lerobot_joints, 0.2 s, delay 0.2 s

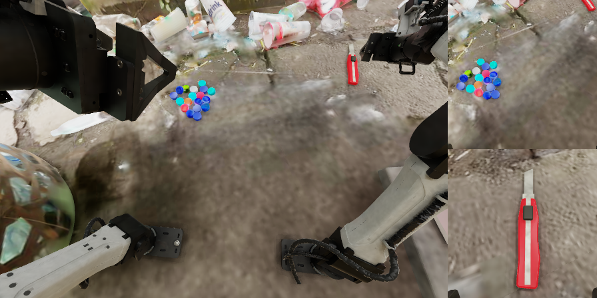R joints -20 129 110 -28 -10 -10, 576 -409 140, 70 -7 -71, -10 -100 0, 89. L joints -26 66 106 -80 0 0, 222 122 413, 68 -33 -66, -44 -90 0, 94. Camera 57 -2 557, 38 7 -92, 9 -100 -4
{"right_j1.pos": -20.1, "right_j2.pos": 128.7, "right_j3.pos": 110.1, "right_j4.pos": -27.6, "right_j5.pos": -10.4, "right_j6.pos": -10.3, "right_grip.pos": 95, "left_j1.pos": -26.1, "left_j2.pos": 66.1, "left_j3.pos": 105.6, "left_j4.pos": -80.4, "left_j5.pos": -0.1, "left_j6.pos": 0.0, "left_grip.pos": 100}

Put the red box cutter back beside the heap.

{"right_j1.pos": -20.0, "right_j2.pos": 129.9, "right_j3.pos": 110.3, "right_j4.pos": -27.9, "right_j5.pos": -10.4, "right_j6.pos": -10.6, "right_grip.pos": 95, "left_j1.pos": -26.1, "left_j2.pos": 66.1, "left_j3.pos": 105.6, "left_j4.pos": -80.4, "left_j5.pos": -0.1, "left_j6.pos": 0.0, "left_grip.pos": 100}
